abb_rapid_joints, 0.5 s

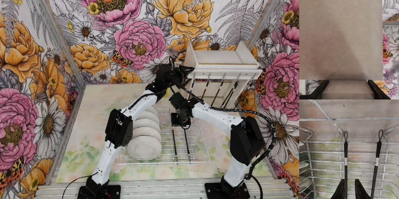R joints 34 103 80 -54 1 33, 323 -97 102, 21 10 -97, 1 -99 -10, 17. L joints -38 133 125 8 27 -90, 492 -166 333, 44 -90 -1, 1 -1 100, 59. Camera -137 63 868, 65 -1 -76, -2 -100 -1
T_ROB_R: MoveAbsJ [33.6,102.7,80.5,-54.1,1.5,33.3], vmax, fine, tool0;
T_ROB_R: g_MoveTo 16.7;
T_ROB_L: MoveAbsJ [-37.7,133.5,125.2,7.7,26.8,-90.4], vmax, fine, tool0;
T_ROB_L: g_MoveTo 59.3;

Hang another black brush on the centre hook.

T_ROB_R: MoveAbsJ [34.8,105.3,79.5,-53.4,0.3,35.4], vmax, fine, tool0;
T_ROB_R: g_MoveTo 16.8;
T_ROB_L: g_MoveTo 46.8;
